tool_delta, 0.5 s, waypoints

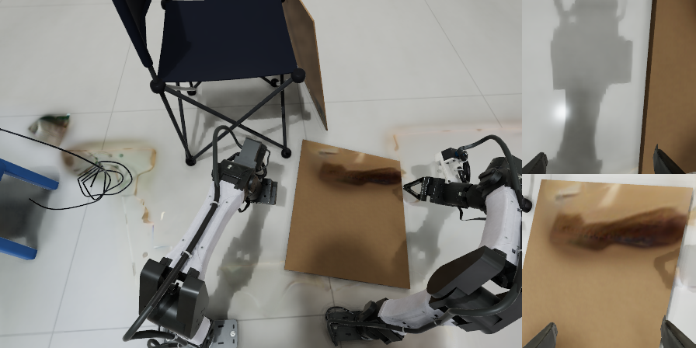R 445 681 309, -36 79 49, 92 39 5, 74. L -5 706 301, 24 94 23, 96 -21 -17, 76. Camera 854, 0 89 47, 100 0 0

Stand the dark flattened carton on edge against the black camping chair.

R446570524492470514501 L534566574485493503499
